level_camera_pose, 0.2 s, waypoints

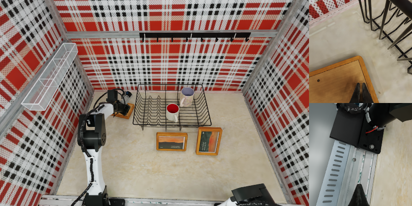R -82 809 53, -58 76 28, -16 -45 88, 0. L -197 844 666, 38 74 55, 81 2 -59, 6. Camera 887, -2 77 64, 100 2 0
R479702263442576528484455588000 L451711417538574555581502441006

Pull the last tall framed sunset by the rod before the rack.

R479702263441576529485455588000 L448714402538576553581500441000
